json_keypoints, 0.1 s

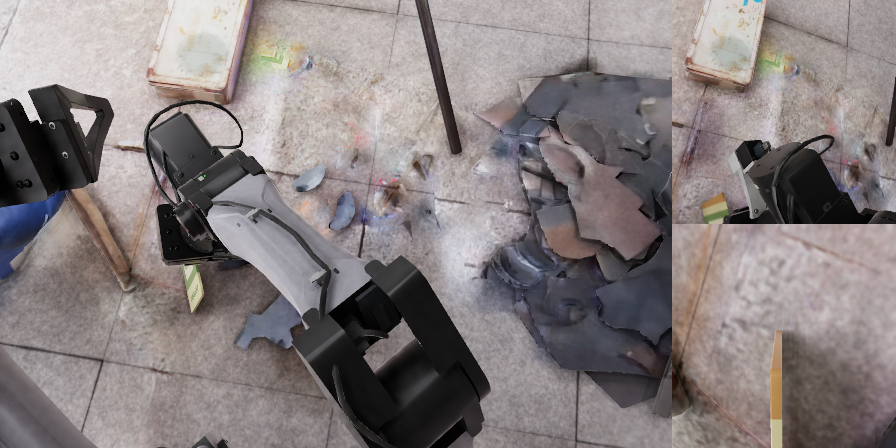R 273 238 61, 0 40 -92, 37 -85 -38, 3. L 259 270 389, 76 -13 -63, 13 -93 34, 84. Camera 51 19 809, 35 5 -94, 15 -99 0
{"right": {"points": [272.9, 189.6, 170.4, 268.3, 247.7, 64.9, 276.8, 228.2, 56.3]}, "left": {"points": [167.1, 285.6, 465.0, 265.3, 222.3, 406.6, 251.7, 318.6, 371.1]}}

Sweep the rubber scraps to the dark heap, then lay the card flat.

{"right": {"points": [293.3, 138.7, 155.6, 298.7, 183.5, 43.9, 304.3, 165.1, 38.6]}, "left": {"points": [167.7, 290.0, 468.5, 268.0, 232.7, 407.2, 251.3, 330.7, 376.6]}}
